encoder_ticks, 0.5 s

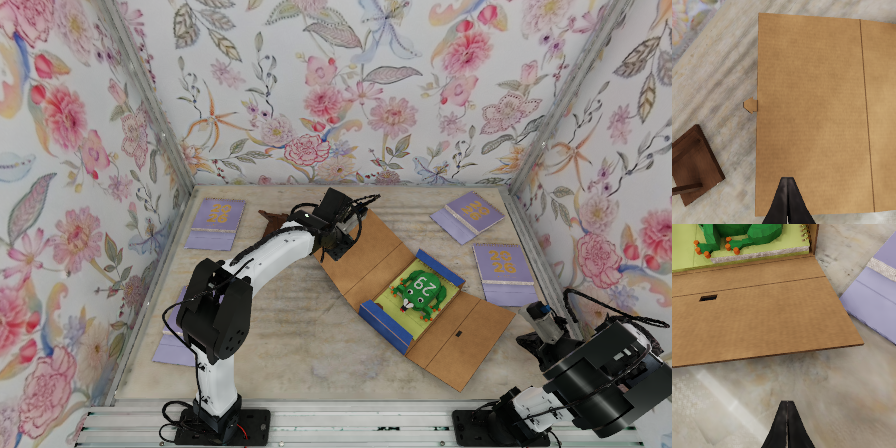R joints -60 80 39 -59 -40 -101, 174 -390 65, 50 44 -75, 62 -79 -5, 0. L joints -32 107 88 -36 -5 18, 415 53 146, 52 -23 -82, -69 -68 -25, 0. Camera -136 65 878, 64 -1 -77, 0 -100 1
1361,2954,2490,1372,1588,897,0,1679,3270,3045,1636,1991,2252,0

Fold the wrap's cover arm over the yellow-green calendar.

1335,3024,2431,1496,1548,832,0,1731,3397,3209,1629,1944,2334,0
